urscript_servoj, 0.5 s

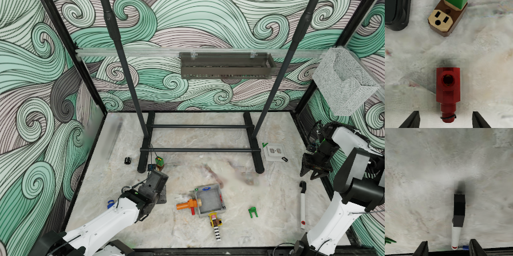R joints -23 119 93 -83 -1 -4, 298 -429 84, -26 15 -95, -34 -94 -5, 38. L joints -29 69 28 -23 -16 -29, 245 219 56, 51 3 -86, 6 -100 0, 51. Camera -52 74 844, 63 -1 -78, -1 -100 1
servoj([-0.3936, 2.0740, 1.6247, -1.4480, -0.0238, -0.0775]) # right
rq_move(155) # right
servoj([-0.4998, 1.2077, 0.4931, -0.4066, -0.2841, -0.5105]) # left
rq_move(119) # left

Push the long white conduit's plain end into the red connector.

servoj([-0.4020, 2.1237, 1.6602, -1.4867, 0.0204, -0.0602]) # right
rq_move(158) # right
servoj([-0.4998, 1.2077, 0.4931, -0.4066, -0.2828, -0.5105]) # left
rq_move(118) # left
